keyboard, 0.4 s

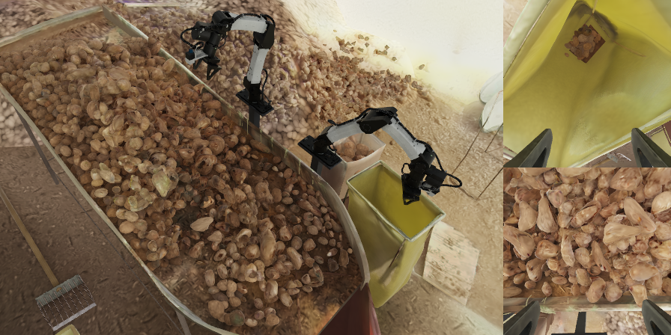R -214 1204 1510, -37 87 -31, -64 0 77, 94. L 676 1506 1058, -1 100 1, -17 0 -99, 77. Camera 1516, 0 78 63, 100 0 0

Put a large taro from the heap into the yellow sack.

L> a65 r58 s47 k1 e12 l1
